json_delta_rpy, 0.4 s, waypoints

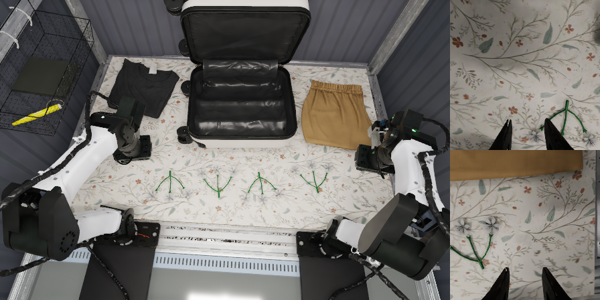R 224 -397 117, 24 -4 -97, -18 -98 0, 34. L 225 289 104, 22 8 -97, 20 -98 -4, 34. Camera -144 1 862, 47 2 -88, 6 -100 0

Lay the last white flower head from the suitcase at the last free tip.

{"right": {"position": {"x": -0.1, "y": 0.0, "z": -0.2}, "rotation": {"roll": 0.0, "pitch": 0.1, "yaw": 0.0}, "grip": 0.37}, "left": {"position": {"x": 0.5, "y": 11.7, "z": 11.2}, "rotation": {"roll": -1.8, "pitch": -0.8, "yaw": -1.9}}}
